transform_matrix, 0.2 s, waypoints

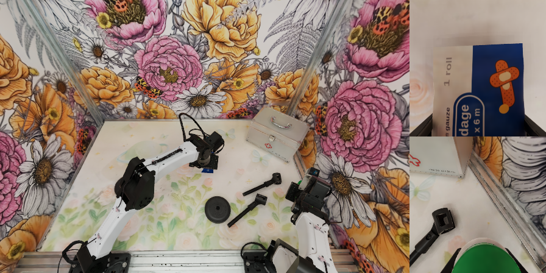R 239 -454 97, 63 -35 -69, -50 -87 -1, 50. L 396 -65 49, 32 -3 -95, -14 -99 -2, 84. Camera -68 -61 797, 65 -1 -76, -1 -100 0
right matrix: 0.595 -0.495 0.633 0.239 -0.346 -0.869 -0.354 -0.454 0.725 -0.009 -0.688 0.097; gripper: 0.050
left matrix: 0.937 -0.139 0.321 0.396 -0.137 -0.990 -0.031 -0.065 0.322 -0.015 -0.947 0.049; gripper: 0.084

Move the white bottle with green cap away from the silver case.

right matrix: 0.576 -0.488 0.656 0.225 -0.322 -0.873 -0.367 -0.458 0.751 0.000 -0.660 0.091; gripper: 0.045
left matrix: 0.939 -0.140 0.314 0.394 -0.136 -0.990 -0.036 -0.065 0.316 -0.009 -0.949 0.047; gripper: 0.079
